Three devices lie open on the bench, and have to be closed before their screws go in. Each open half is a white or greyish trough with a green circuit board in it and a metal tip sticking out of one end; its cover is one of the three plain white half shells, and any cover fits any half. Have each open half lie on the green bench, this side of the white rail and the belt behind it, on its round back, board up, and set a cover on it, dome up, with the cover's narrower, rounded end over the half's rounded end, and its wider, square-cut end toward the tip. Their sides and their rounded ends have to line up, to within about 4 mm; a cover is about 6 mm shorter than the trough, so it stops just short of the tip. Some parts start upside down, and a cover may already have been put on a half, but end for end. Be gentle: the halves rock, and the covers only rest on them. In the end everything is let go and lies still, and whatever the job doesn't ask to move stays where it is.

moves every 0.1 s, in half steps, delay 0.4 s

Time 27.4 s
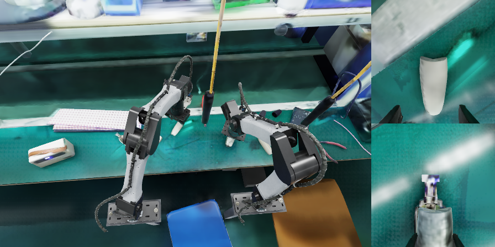C561 R555719352513595527592498461034 L488714366499600498586500449058

R498498504
hold
hold
hold
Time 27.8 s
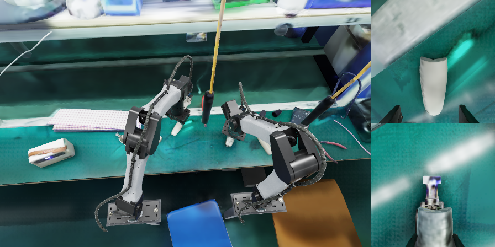C561 R554719353513595528592499461034 L488714366499600498586500449058

R500500498500500500524
R500500498500500500524
R500500498500500500516
hold
hold
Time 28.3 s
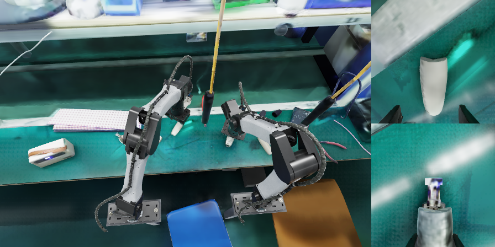C561 R554719353513595528592500461042 L488714366499600498586500449058

hold
hold
hold
hold
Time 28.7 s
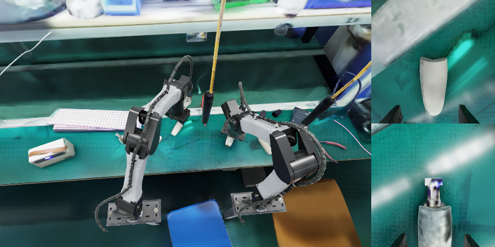C561 R554719353512595528592500461058 L488714366499600498586500449058

hold
R500502498500500500495
R500506498500500500495
R500506498500500500494
R502506498498500500494
R502506496498500500494
R503506494498500500494
R503506494498500500494
R503506494498500500494
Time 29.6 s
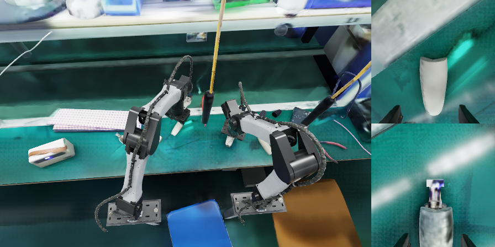C561 R554719354512595529592500461050 L488714366499600498586500449058

R503506494496500500494
R503506494496500500494
R503506494498500500494
R503506494498500498494
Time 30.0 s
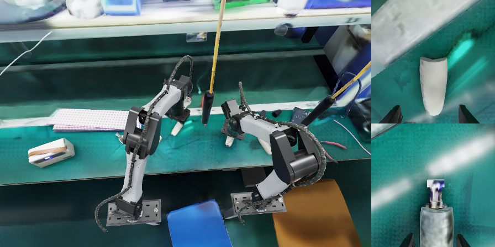C561 R554719354512595529592500461041 L488714366499600498586500449058

R502506496498500500494
R500502498498500500494
R500502498498500500495
R500502498498500500495
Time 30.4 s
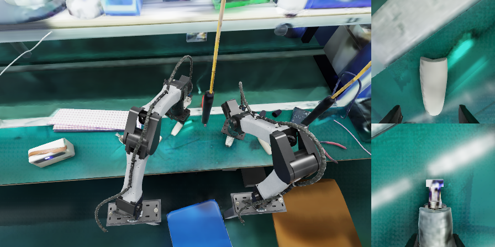C561 R554719353512595529592500461033 L488714366499600498586500449058

R500502498498500500507
hold
R500500498
R500496498
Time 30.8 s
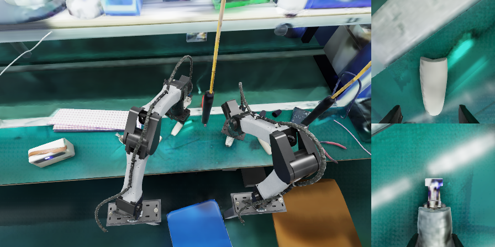C561 R554719353512595529592500461033 L488714366499600498586500449058

R498496498
R496494496
R495496494
R493496493
R495496494
R497496494
R497496494
R497496494
R497496494
R497496494
R499496494
R498496496
R498496496
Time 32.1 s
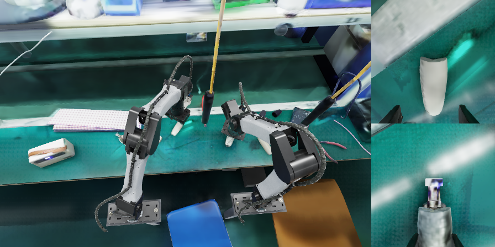C561 R554719353512595529592500460033 L488714366499600498586500449058

R500496498
hold
R502496504
R501496506
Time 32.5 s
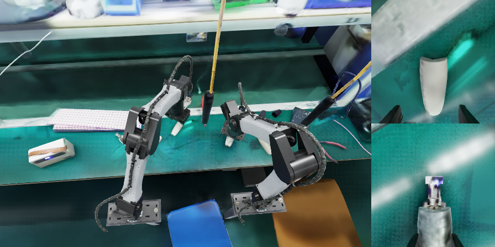C561 R554719352512595528592500460033 L488714366499600498586500449058

R501496508
R501498508
R501498508
R501498506
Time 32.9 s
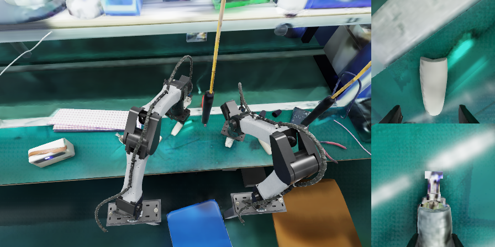C561 R553719352512596527592500460033 L488714366499600498586500449058

R501498506
R500498504
R500498504
R500498504
R502498504
R502498504
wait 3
R500500502500500498526
R500500502500500498526
R500500502500500498516
hold
hold
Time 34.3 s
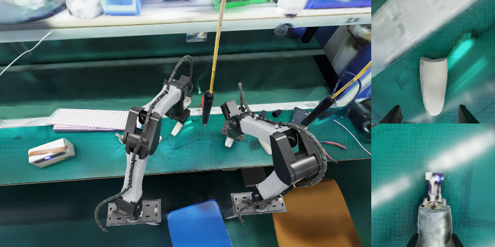C561 R553719352512595527592500460042 L488714366499600498586500449058

hold
hold
hold
hold
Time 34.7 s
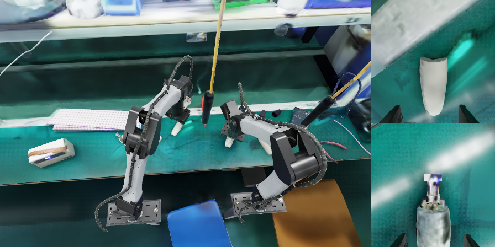C561 R554719352513595528592499460058 L488714366499600498586500449058

hold
R498492500 L500506498
R500486500 L502514498
R502468500500490500500 L504530496
R506454497502482500500 L505544492
R527446492502468500500 L505552490
R541444487502456502500 L503552492
R564458481500448502500 L502544496
R571476470498440500500 L500540496
R547498466494450499500 L498532496
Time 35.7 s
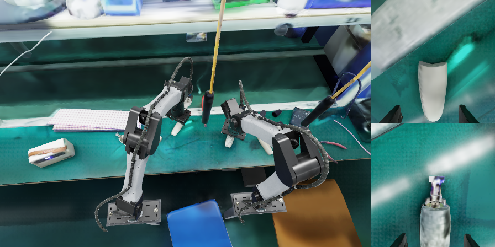C561 R554714353511595531594500466058 L489717366500600499586500449058

R543508466492446501500 L499526494496498502495
R547510468494442503500 L497524492496498502495
R537510471496452504500 L497522490496500502494
R541510471498450504500 L497522490496500502494
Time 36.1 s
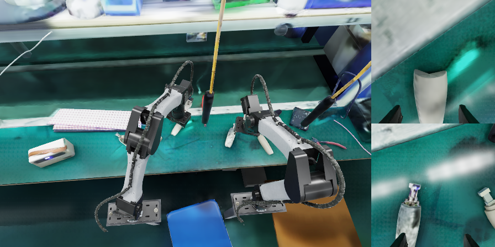C561 R568706352507593535598499482058 L490720367500600500586500449058

R530514474499446506500 L495520488494500501494
R532516475499450506500 L497516492496500502494
R528520474499456506500 L499512494496500502494
R514520479501458506500 L498506496498500500494
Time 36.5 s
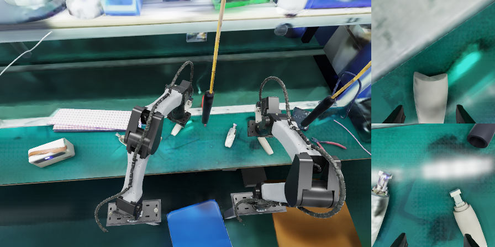C561 R577707350502594534600497501058 L490721367500600500586500449050

R506522482499462508500 L500502498500500500494
R504524482499466510500 L500500500500500500494
R501522486499472510500 L500498502500500500494
R495518488499476510500 L500496502502500500494
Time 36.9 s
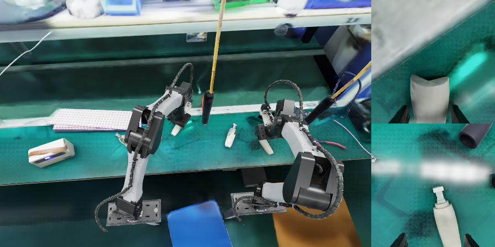C561 R586707347497594534598496518058 L489723366499600498586500449042

R493516489499480510500 L500496502502500500494
R493518489499480510500 L500496502500500500495
R497518490501482510500 L502496502500500500495
R497516492501484510500 L502496502500500500507
